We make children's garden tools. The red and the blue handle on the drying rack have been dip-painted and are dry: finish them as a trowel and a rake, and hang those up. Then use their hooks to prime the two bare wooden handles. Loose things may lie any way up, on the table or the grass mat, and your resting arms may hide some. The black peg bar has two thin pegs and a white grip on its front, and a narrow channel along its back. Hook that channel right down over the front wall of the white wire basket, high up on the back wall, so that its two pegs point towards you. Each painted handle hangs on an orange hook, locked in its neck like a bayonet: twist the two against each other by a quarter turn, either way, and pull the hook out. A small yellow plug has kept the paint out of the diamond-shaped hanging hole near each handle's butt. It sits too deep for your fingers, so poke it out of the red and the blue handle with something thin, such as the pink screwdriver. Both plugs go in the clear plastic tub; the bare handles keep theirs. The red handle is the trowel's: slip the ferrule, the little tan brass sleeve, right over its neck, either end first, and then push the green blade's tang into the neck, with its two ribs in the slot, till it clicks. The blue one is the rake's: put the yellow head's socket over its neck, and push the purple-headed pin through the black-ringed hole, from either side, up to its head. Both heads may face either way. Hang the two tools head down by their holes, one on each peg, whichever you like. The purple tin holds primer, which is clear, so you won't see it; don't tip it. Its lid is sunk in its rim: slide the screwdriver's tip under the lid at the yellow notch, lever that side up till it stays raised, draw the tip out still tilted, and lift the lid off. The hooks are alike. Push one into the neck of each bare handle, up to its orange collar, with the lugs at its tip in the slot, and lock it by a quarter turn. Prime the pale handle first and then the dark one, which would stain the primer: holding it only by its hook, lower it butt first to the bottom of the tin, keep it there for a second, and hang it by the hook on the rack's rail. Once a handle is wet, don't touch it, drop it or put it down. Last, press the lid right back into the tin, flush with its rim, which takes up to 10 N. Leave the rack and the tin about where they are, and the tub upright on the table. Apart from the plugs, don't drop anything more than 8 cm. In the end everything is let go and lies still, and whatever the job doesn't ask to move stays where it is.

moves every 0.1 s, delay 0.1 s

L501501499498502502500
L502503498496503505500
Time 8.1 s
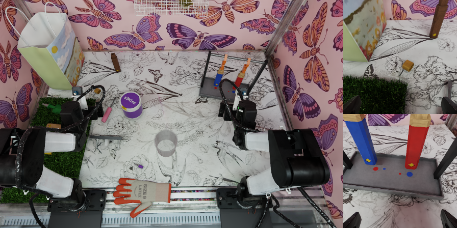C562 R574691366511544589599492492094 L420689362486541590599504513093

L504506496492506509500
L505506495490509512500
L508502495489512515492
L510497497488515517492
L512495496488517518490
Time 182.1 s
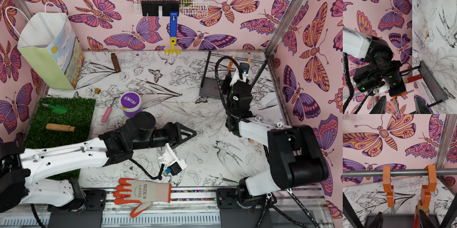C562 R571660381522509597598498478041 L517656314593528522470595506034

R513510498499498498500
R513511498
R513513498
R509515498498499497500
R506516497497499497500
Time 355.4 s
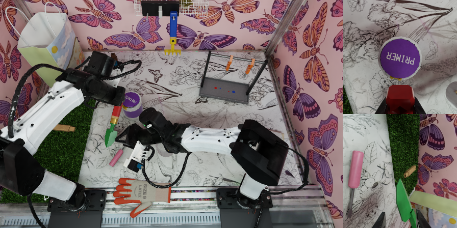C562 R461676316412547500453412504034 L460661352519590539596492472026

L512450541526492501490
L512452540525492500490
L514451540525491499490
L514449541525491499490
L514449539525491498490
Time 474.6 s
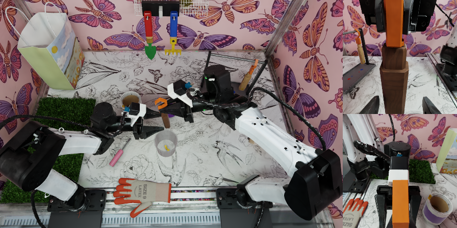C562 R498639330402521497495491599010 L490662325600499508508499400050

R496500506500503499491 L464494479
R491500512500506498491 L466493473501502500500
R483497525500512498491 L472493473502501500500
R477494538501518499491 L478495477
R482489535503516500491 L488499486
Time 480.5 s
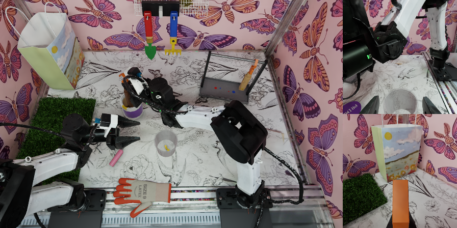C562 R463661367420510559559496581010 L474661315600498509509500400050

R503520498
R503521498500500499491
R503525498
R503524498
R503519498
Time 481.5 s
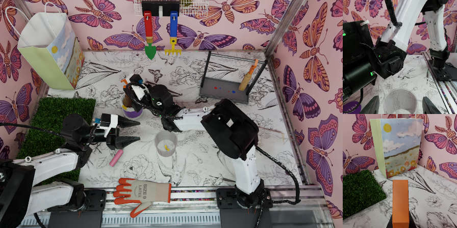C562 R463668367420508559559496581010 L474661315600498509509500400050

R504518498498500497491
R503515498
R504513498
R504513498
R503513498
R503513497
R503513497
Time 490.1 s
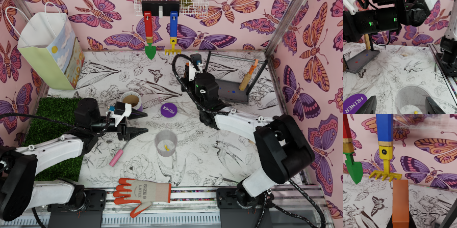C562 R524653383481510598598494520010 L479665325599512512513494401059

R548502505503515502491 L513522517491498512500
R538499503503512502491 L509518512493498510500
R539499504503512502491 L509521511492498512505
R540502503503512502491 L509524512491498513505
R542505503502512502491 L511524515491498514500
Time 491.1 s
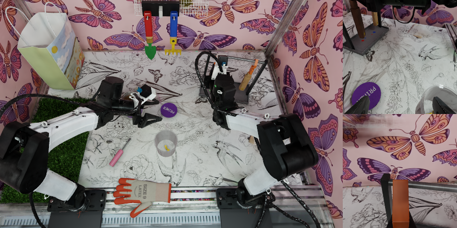C562 R551659388509509599600495492010 L491669343589544515522488403076

R511504514 L504539515486494529505
R505496511 L501540513486494530508
R503496507 L498540510486493530505
R502500503 L496540508486493531508
R501501503 L494539506487493531505
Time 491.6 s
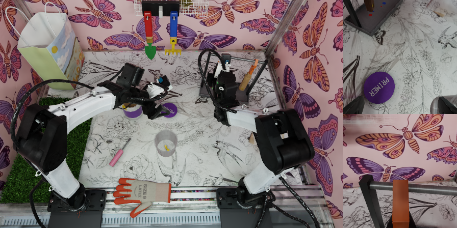C562 R554660391512509599599495489010 L497675352570570516533488406088

R501501503 L493539504487492531505
R501501503 L491539503487491530500
R501501502 L489539501488490530500
L488538500488489529500
L487531496490491523500
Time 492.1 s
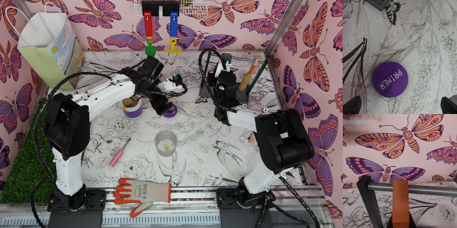C562 R554660391511509599599495489010 L500682358543589516544494410092

L488528495491492520500
L488525495492492517500
L492524497493493515500
L493522495493495513500
L494521493493496511500
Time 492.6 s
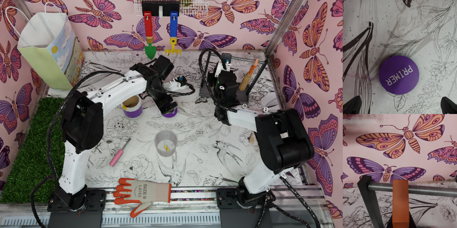C562 R554660391511510599599495490010 L500686361528595515551499414092

L495520494494496510500
L496519495495496510500
L497519495495496509500
L498519494495497508500
L497518493495497507500
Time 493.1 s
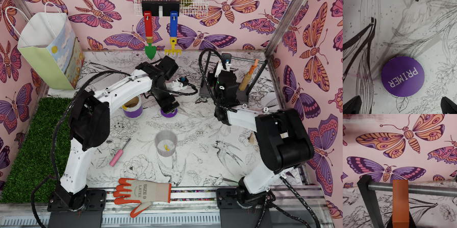C562 R554660391511510599599495490010 L501688362522596516553502415092

L496516492495498506500
L496514491495498506500
L496513491495498505500
L497514491495498505500
L497514491495499505500
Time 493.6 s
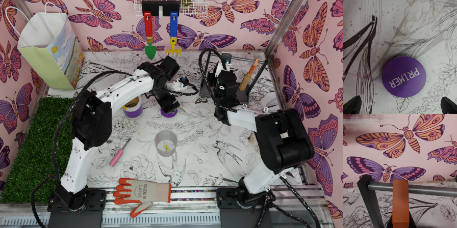C562 R554660391511510599599495490010 L501689362520597515554502416092

L497513492496499504500
L497508495497499503500
L498502498
hold
hold
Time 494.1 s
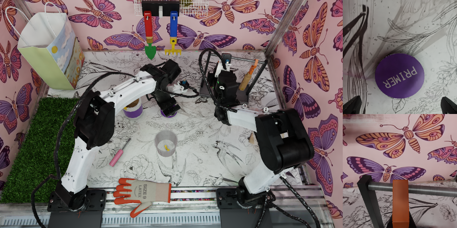C562 R554660391511510599599495490010 L501692360516598512555501416092

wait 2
R505500501500501500491
R510500502500502500491
R518500504500504500491
R522500506500505500491
R524500507500506500491
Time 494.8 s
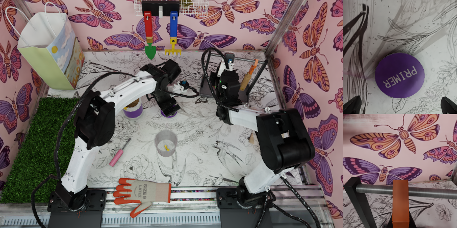C562 R559660392515510598599495486010 L501692360516598512555501416092

R524500507500505500491
R522500506500505499491
R520500505500504499491
R518499505501504500491
R517498505501504500491
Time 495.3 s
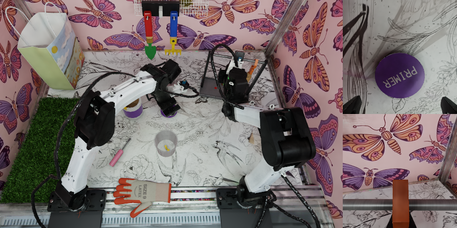C562 R569660394523510597597495477010 L501692360516598512555501416092

R511497504
R506500503
R502504501502500500491
R500508500
R499508499
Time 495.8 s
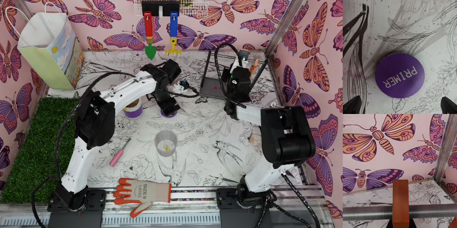C562 R572662396526510596597495475010 L501692360516598512555501416092

R498507497
R498508496
R498511495500499499491
R498514494
R498512494
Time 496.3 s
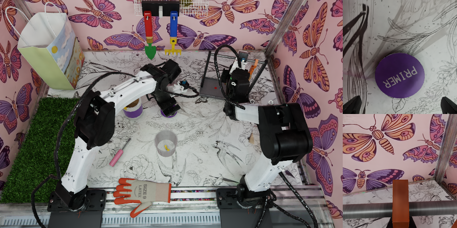C562 R572663396526508596597496474010 L501692360516598512555501416092

R498509495
R498506496
R498505496
R498505496
R498505496
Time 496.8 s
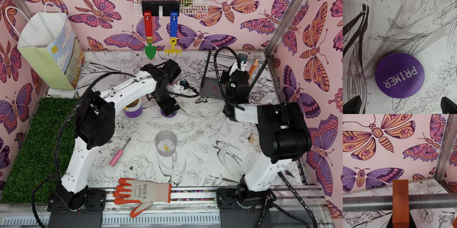C562 R572664396526508596597496474010 L501692360516598512555501416092

R499505496
R499503497
hold
hold
R500500500499500500528
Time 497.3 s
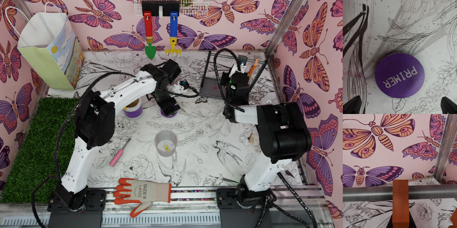C562 R573666395526508596597495475010 L501692360516598512555501416092

R500500500499500500528
R500501500499500500522
hold
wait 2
L502503503501504498500
L503506506503507497500
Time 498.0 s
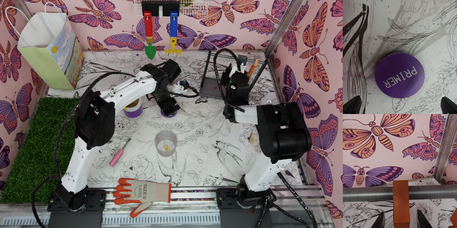C562 R573666395526508596597495475036 L501692360516598512555501416092

L503513505502509498500
L501520503501509498500
L499520500499507499500
R500498500 L498520499498505499500
R500497500 L501517499499503499500
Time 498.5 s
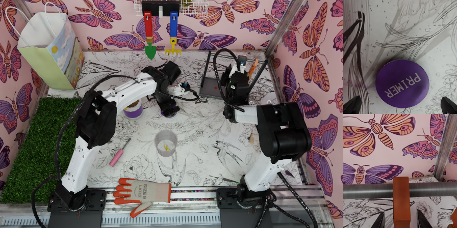C562 R573666395526510596597495475036 L501696362518598513547503412092

R500497501 L502515499
R500497501 L501515498
R500496501 L501516496
R500497501 L500516495497501499500
R500497501 L500516494497502500500
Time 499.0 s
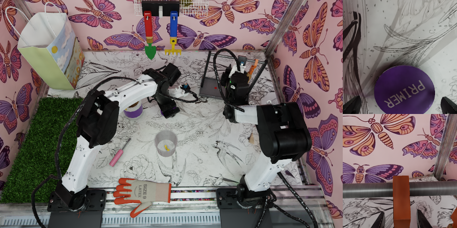C562 R573666395526510596597495475036 L502699363518597514547504412092

R500497501 L501512495497502500500
R500497501 L501509494497501499500
R500497500 L501506495
R500497500 L501504495
R500497500 L501504495
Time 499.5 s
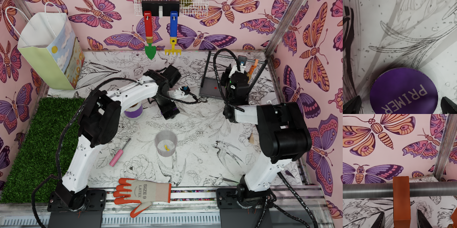C562 R573666395526510596597495475036 L502701362517598513547503412092

R500497500 L501504495
R500498500 L501504495
R500498500 L500503496
R500498500
R500498500
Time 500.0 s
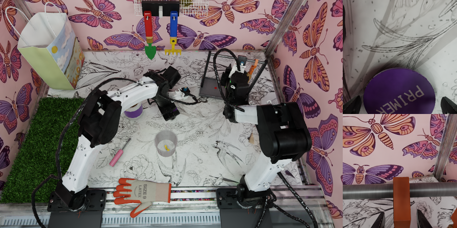C562 R573666395526510596597495475036 L502703361518598510546501411092

hold
hold
hold
L499499501501501500460
L500499501501501500460
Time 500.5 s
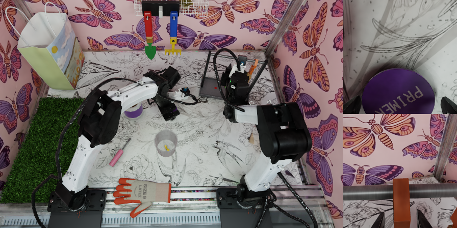C562 R573666395526510596597495475036 L502703361519598510546501411076

L500499500501500500460
L500498501500500500460
L500499501500500500460
L500499500
L500499501
L500499501
R499499495 L497494497499500501490
R498499489 L495489494498500502490
R496499478 L493476494497500502490
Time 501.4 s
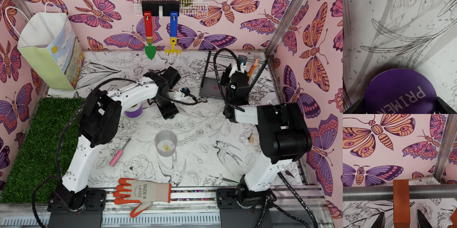C562 R573664394526508596597495475036 L502703361519598510546501411076

R494503467498501500500 L491462494496500502490
R492508461497501500500 L486450497495499500490
R494509460496502500500 L481444500496497497490
R498511466496503500500 L479450499496497497490
R499513470495503500500 L477449500498494496490
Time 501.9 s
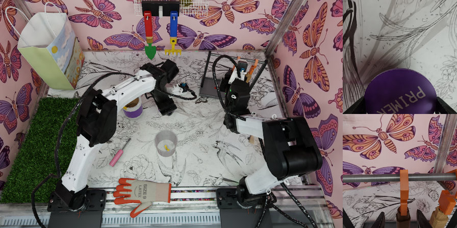C562 R569660382524506597597496476036 L497692361517598504547496412076

R499515474495502499500 L479446502501493494490
R497517474494502499500 L479443503502491493490
R499517480494502499500 L485452503503492494490
R500517485495502499500 L481456504505490496490
R501517489495502499500 L476460503506488498490
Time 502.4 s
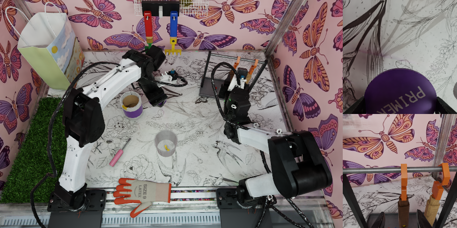C562 R567658375524505597597496476036 L489679363521598507554495416076

R501519489494501499500 L468458502507486500490
R500516490495501499500 L472466502506488500490
R501516492495501499500 L466474501505485502490
R501518493495501499500 L461484498503483504490
R501519494494501499500 L459489497502482504490
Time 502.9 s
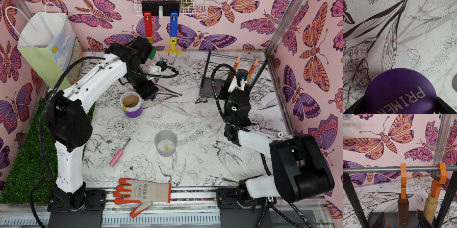C562 R566658374524505597597496477036 L479670362519597513565498424076

R502519494494501499500 L459491500503481503490
R502518495495501499500 L465491502504482502490
R501516495495501499500 L471493503504484502490
R501510497497501500500 L482492505504489501490
R500506499 L487496504504492500490
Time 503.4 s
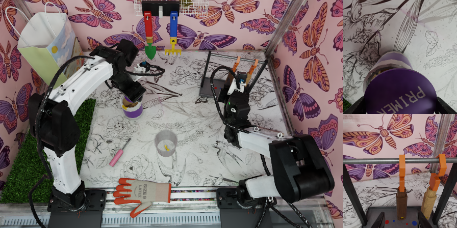C562 R567662372524508597597495476036 L467671362512598514578499437076

R501503500 L489498503504493500490
R500503500 L489500502504494500490
R500503500 L491497504505494500490
R500502500 L493494505505495500490
L494493504505496500490
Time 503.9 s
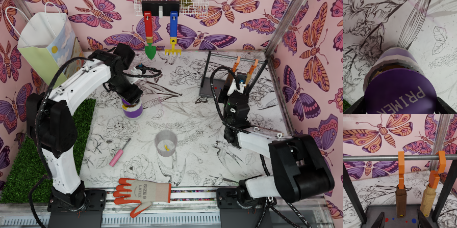C562 R567662372525509596597495476036 L465675361512598514580499440076

L494494503504496500490
L494496501503497501490
L494495502503497501490
L495493502504497501490
L495491503504497500490
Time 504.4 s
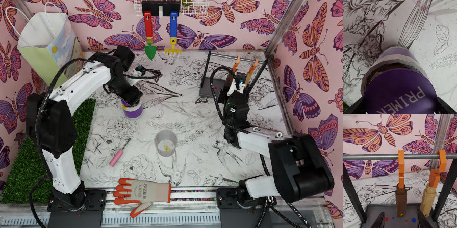C562 R567663372525509596597495476036 L464677360511598513580499440076

L496490503504497500490
L496488504504497500490
L496488504504497500490
L496489503504497500490
L497493503502498500490
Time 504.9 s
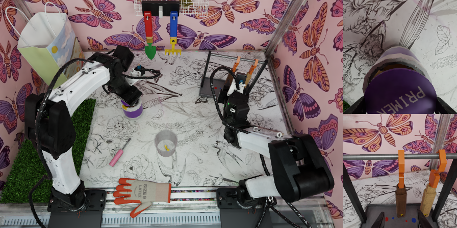C562 R567663372525509596597495476036 L463675361511598516581500442076

L499497502
hold
hold
hold
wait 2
L501502500
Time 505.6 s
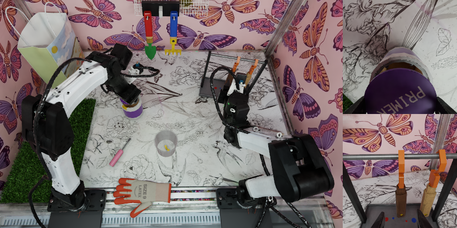C562 R567663372525509596597495476036 L463674361511598518582501443076

L501503500
L501504499
L501503499
L501505500500500500490
L502507501501500499490
L501509500
L500512498
L500513497
L500511498
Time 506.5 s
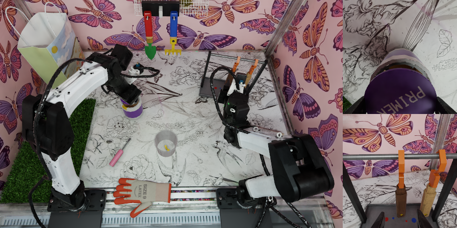C562 R567663372525509596597495476036 L463676361511598518582501443076

L500509499
L500509498
L499508498
L499505498
L500502499
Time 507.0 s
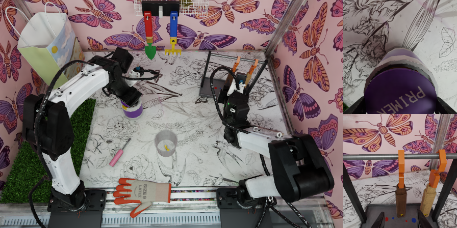C562 R567663372525509596597495476036 L463679361511598518582501443076

L500502499
L499502498
L499502498
L499501498
hold
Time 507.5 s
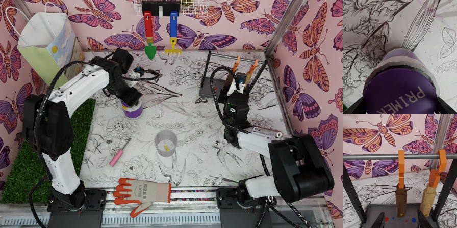C562 R567663372525509596597495476036 L463679361511598518582501443076

hold
hold
hold
L500499499499500500518
L500499499499500500518
